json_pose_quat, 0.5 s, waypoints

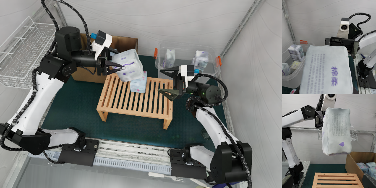R 209 -90 401, 2 98 19, 100 -3 5, 91. L 225 68 468, 17 -98 -14, -99 -17 -1, 53. Camera -167 -34 879, 53 3 -85, 11 -99 3
{"right": {"position": [0.209, -0.090, 0.401], "rotation": [0.525, -0.443, -0.457, -0.566], "gripper": 0.091}, "left": {"position": [0.225, 0.068, 0.468], "rotation": [0.419, 0.576, -0.489, 0.503], "gripper": 0.053}}

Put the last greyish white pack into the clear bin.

{"right": {"position": [0.212, -0.084, 0.390], "rotation": [0.548, -0.452, -0.445, -0.545], "gripper": 0.092}, "left": {"position": [0.212, 0.044, 0.448], "rotation": [0.456, 0.547, -0.540, 0.449], "gripper": 0.041}}
